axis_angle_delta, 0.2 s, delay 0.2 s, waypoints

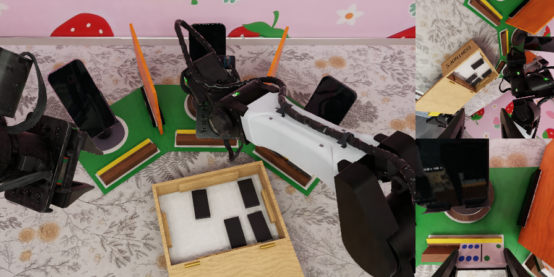R 478 -19 64, 53 3 -85, -1 -100 -4, 53. L 262 161 277, 34 -41 -85, 85 -26 46, 42. Camera 6 7 759, 53 0 -85, 0 -100 0

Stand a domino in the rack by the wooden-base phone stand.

right position: -0.1 -0.1 -0.4; rotation: 0.08 -0.62 -0.78 0.4; gripper: 4.2
left position: 0.0 0.0 0.1; rotation: 0.06 -0.91 0.40 0.4
